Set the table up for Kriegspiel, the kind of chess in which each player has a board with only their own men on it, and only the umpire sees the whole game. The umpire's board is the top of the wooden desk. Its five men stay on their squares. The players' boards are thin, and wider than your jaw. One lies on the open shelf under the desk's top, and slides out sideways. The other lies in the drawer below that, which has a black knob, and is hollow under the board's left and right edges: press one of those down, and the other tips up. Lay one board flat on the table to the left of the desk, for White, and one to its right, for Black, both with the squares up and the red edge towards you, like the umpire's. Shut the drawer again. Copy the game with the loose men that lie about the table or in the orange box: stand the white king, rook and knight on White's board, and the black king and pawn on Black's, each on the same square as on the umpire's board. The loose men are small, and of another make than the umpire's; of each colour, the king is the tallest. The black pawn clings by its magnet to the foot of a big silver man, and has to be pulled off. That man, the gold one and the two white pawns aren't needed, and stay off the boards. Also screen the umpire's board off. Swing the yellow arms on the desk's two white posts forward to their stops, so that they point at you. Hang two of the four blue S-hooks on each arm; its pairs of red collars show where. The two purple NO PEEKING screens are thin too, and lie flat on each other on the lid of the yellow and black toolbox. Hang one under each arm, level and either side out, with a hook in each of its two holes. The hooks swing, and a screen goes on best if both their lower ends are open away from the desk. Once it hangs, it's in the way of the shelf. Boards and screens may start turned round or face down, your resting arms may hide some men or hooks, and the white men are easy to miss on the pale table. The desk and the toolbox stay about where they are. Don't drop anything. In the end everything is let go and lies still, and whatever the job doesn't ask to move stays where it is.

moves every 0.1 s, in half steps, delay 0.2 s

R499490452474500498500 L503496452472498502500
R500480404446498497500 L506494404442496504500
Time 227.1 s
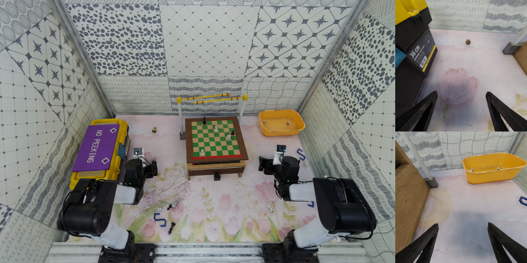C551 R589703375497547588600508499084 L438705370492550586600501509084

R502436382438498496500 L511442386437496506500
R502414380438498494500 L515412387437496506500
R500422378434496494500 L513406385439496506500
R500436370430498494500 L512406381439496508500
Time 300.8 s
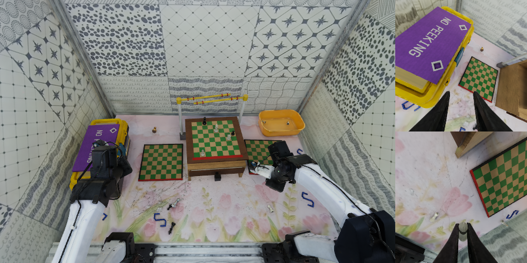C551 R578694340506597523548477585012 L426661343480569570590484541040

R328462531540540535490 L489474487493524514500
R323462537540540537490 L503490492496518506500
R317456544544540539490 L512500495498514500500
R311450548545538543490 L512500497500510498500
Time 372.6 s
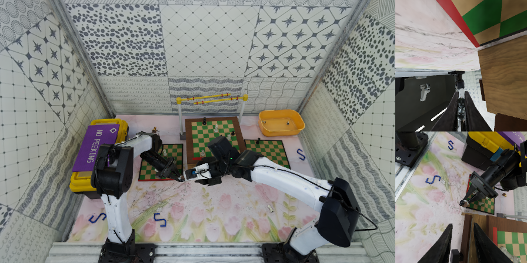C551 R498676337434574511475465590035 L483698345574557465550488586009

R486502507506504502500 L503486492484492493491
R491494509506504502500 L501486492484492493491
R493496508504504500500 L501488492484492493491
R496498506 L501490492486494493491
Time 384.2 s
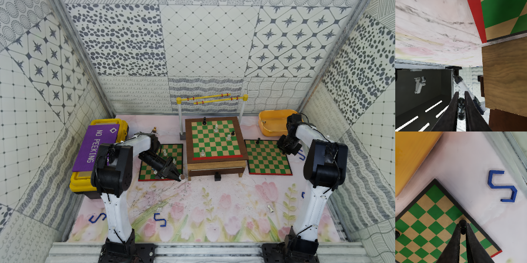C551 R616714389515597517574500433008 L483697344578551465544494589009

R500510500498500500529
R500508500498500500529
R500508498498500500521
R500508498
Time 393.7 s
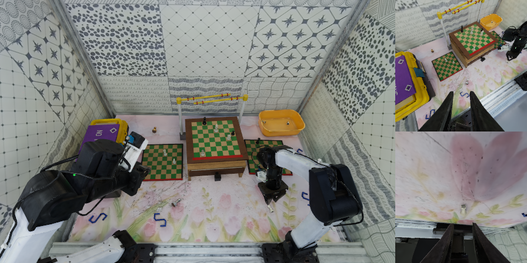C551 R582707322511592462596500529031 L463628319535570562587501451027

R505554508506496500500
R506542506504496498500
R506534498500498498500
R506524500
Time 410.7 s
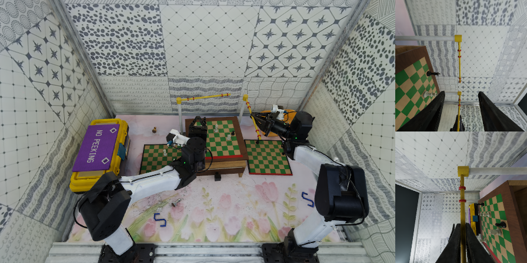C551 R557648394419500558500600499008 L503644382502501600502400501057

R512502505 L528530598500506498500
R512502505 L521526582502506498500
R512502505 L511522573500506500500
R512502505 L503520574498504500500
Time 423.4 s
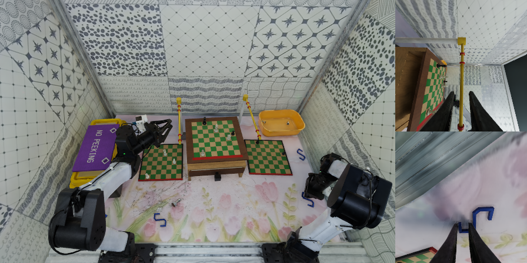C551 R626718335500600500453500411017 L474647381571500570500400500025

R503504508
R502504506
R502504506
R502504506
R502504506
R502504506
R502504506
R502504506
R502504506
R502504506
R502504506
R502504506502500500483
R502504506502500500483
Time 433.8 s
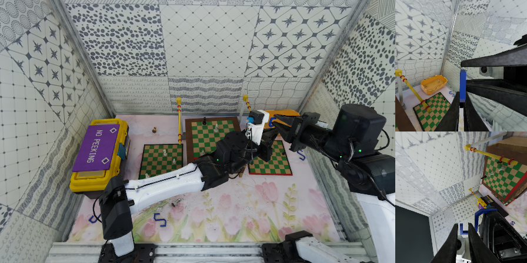C551 R556603346445529578486589457016 L562615345581494558554471421004

R517498453496492500500
R527490452498496498500
R527480456502500498500
R514480471 L487496487502500502496
R505492484 L473492476502502500496
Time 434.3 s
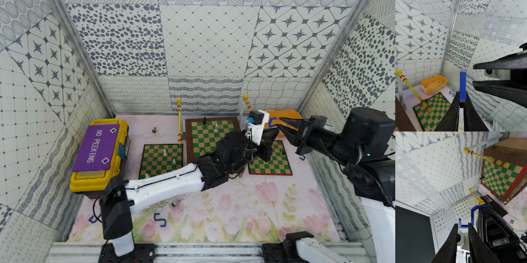C551 R560603342446529579484588456016 L562615345581494558554471421005

R518542501491492477520 L451510485501520516496
R539584515485490459520 L428510497498538526496
R566620536480492445511 L394504527500544532496
R577636545476492440500 L375514544498546536496
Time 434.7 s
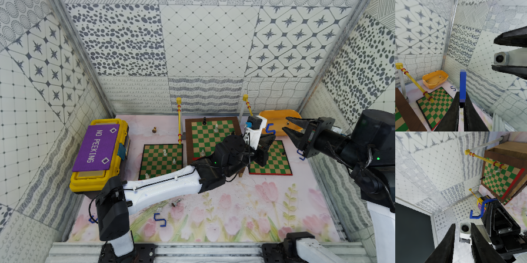C551 R563603341447531579487589457030 L559621345583501555554473420005

R586650558472492440500 L369528542498546536496
R592650560472492442500 L372534534498548536496
R596648558470490442500 L374528532498548530496
R601638553474490442500 L374514530500548524496
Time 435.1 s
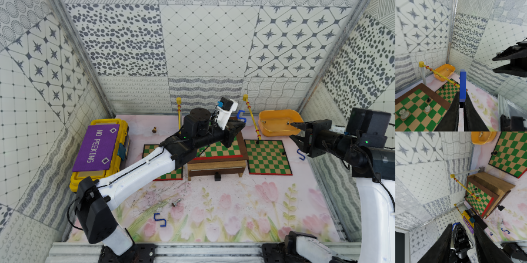C551 R577622350459553574509583445035 L537624360588516545548479415005

R605636553472490442500 L376510534503546518496
R609640553470490444500 L377528536501544518496
R613638553472488444500 L377544536499540514496
R617636554472488444500 L378546534499538510496
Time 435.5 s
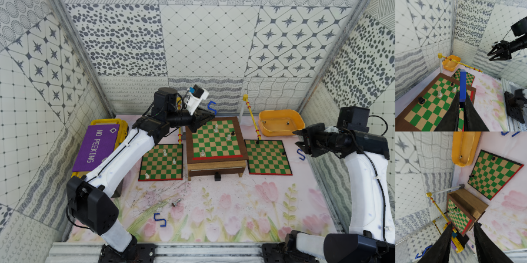C551 R592644359473573563529569434035 L512627374589528535540484410005

R617636552472488444500 L378544532504536504496
R617634552470488444500 L378540532506534500496
R617636548470488444500 L386550535514530499496
R617636546468488444500 L395558537518526499496
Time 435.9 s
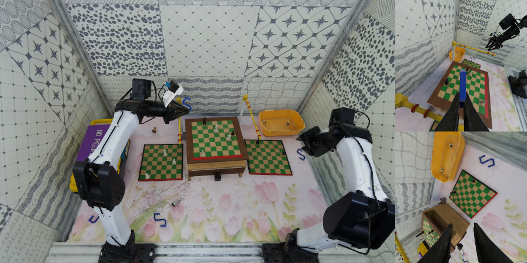C551 R609666368488586550546549426035 L489636388589536527533488406005

R614632539467488446500 L436560528516524497496
R608628537467488448500 L473552520514524497496
R590608532473488454500 L510530501510522495496
R574588529477488458500 L535512490508522493496
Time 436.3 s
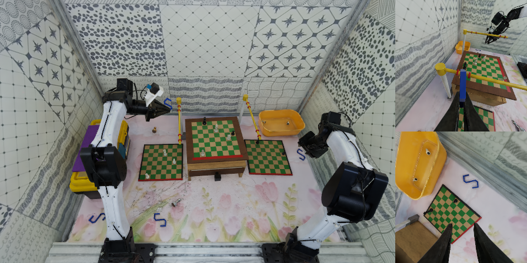C551 R624688376507593536560525424035 L469649400589537525528496404005

R551556523484490469500 L539496482507520492496
R533536518487492477500 L541490485505518490496
R521516511491496483500 L531490486501514490496
R514506507493496490500 L523490483497510490496
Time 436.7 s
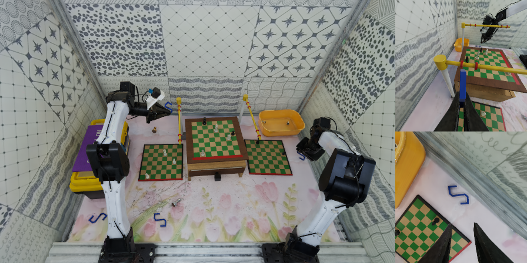C551 R633703379520594526566507425035 L470654402590538521522502402005

R508504503493498492500 L517486483497508490496
R504506500492498493500 L517484483497508490496
R504508498492498495500 L517484483497508490496
R502508498492498495500 L517484483497508490496
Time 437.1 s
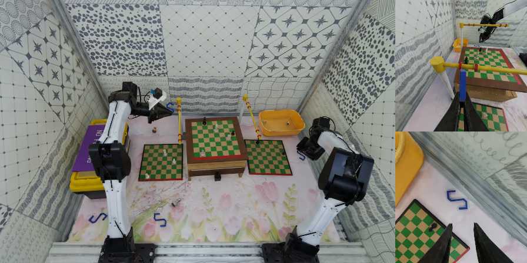C551 R635703380523594526567504426035 L471655403590538520520503402005

R500508496492498497500 L517486485497506492496
R498508494494500500500 L513490489496504494496
R498504494 L506494494
R500502494 L500496496
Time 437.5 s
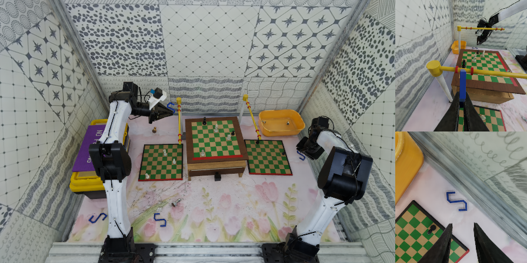C551 R636704381525594525568502426035 L473653401592535517518502402005

hold
hold
hold
hold
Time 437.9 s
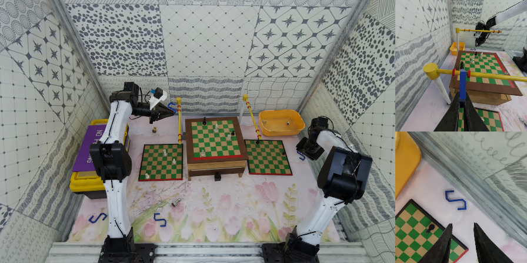C551 R636704380525594523568500426035 L474653400593534516517500401005

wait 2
L503500508504498502496
L511500513506498502496
L517506513506498502496
L521512509
L524514506
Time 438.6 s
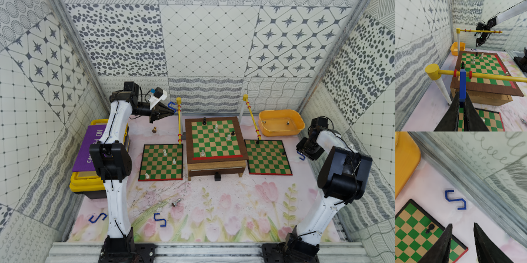C551 R636704380525594523568500426035 L474653401593533516517501401005

L520506505506498502496
L518498505510498503496
L518494503510498505496
L520494503510498505496
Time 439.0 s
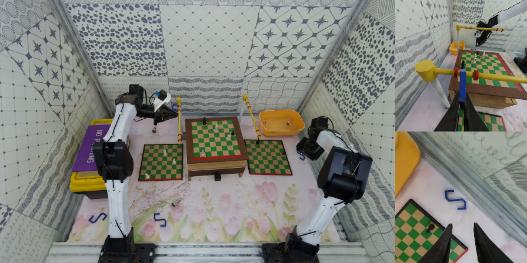C551 R636704380525594523568500426035 L478658402593533515516498401005

L522500501508498507496
L516508497506498506496
L510510495504498506496
L502502496504496506496
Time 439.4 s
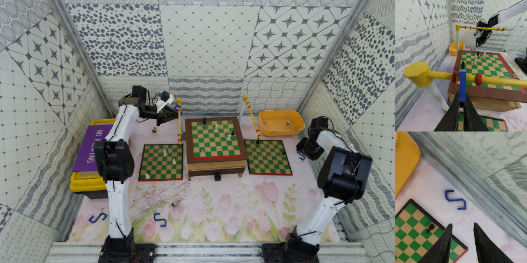C551 R636704380525594523568500426035 L481659403594532514516498401005

L498498498504496506496
L496496500504496506496
L496496500504496506496
L496496500504496506496
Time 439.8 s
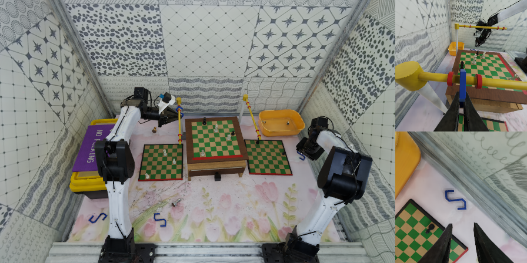C551 R636704380525594523568500426035 L482660402594532514515498401005

L496496500504496506496
L496498500504496506496
L498496500504498506496
hold
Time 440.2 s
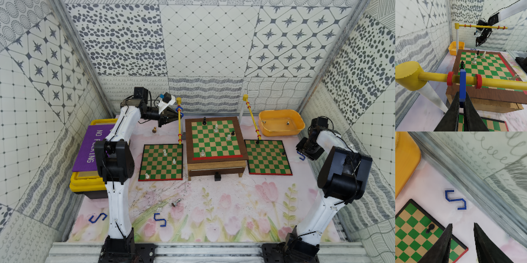C551 R636704380525594523568501426035 L482660402593533515516499401005

hold
hold
R509526513502496498500 L500498500502500500522
R521552523504494498500 L500496500502500500522
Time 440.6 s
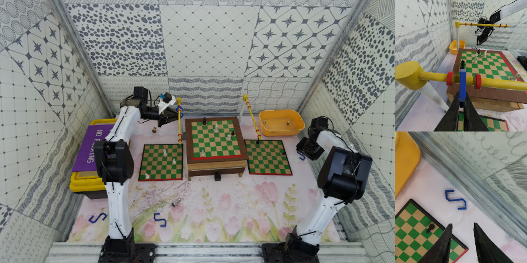C551 R636704380525594523568501426035 L482660402593534516517500401005

R523568523502494498500 L500496498502500500516
R521572513500494500500 L500494498
R516552505 L481492487496502498500
R510538501 L460492475492504497500
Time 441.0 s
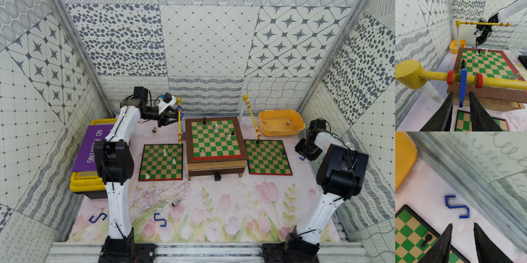C551 R638712383524594525569501428036 L481661402592535516517500402025

R504530496498498500500 L447482485496502498500
R501530492 L442476498502498496500
R499528488 L460494503
R499522486 L484516501494502494500
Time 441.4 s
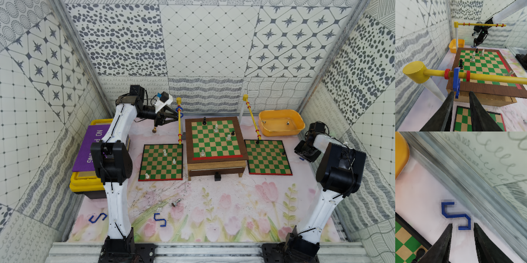C551 R639716385524593526570502428036 L477656400592537517517502401025

R497516486 L498520500492504493500
R497516486 L502520502493504492500
R497516484 L502520506493504492500
R497516484494498502500 L502522506493502492500
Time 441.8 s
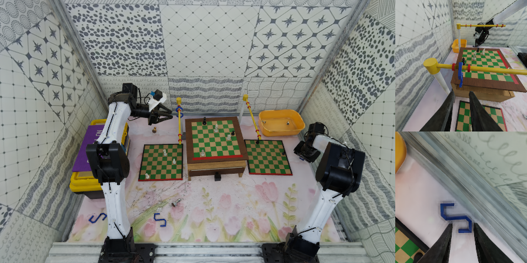C551 R640717385525593526570502428036 L472654400591537519519504402025

R497512486 L502520506492502493500
R501506492 L502514502494502496500
R501506492 L500510502
R501506492 L500504502
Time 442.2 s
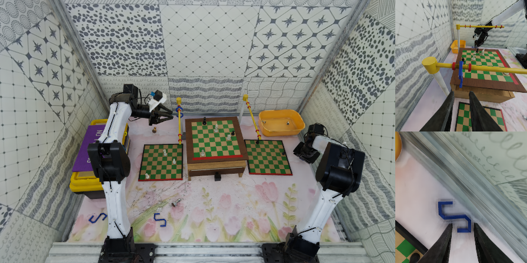C551 R639718384524594525570501429036 L473656400592535517517502402025

R501506492
R500506494 L500492500
R498506494 L500496500
R500506494
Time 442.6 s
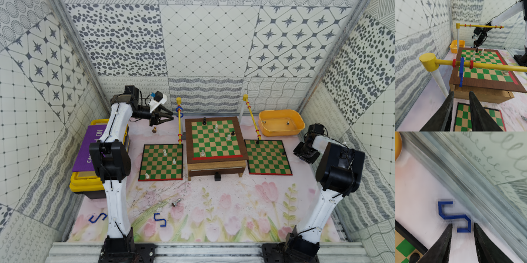C551 R639718384524594525571501429036 L473657401593534516517500401025

R500506494
R498506494
R500506494
R500506494498502500464
R500506494498502500464
R496506496498500500478
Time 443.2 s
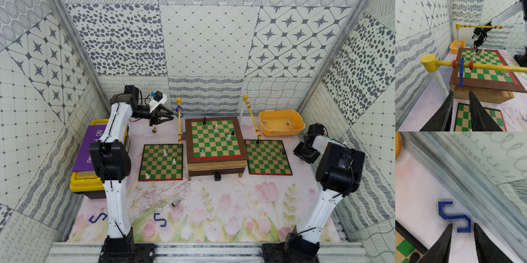C551 R639718384524594525571501429029 L473657401593534516517501401025

R496506496498500500478
R496506496498500500478
R496506496
R496506496
R496506496
R496506496
R496504496
R496506496
R496506496
R496506496
R496504496
R496506496
R496506496
R496506496
R496506496
R492466497500490498490 L490502467490494501500
R488428499502480496490 L480504435480490501500
R464398496509450489490 L485520395466484502500
R440368496517424481490 L488524383462482502500
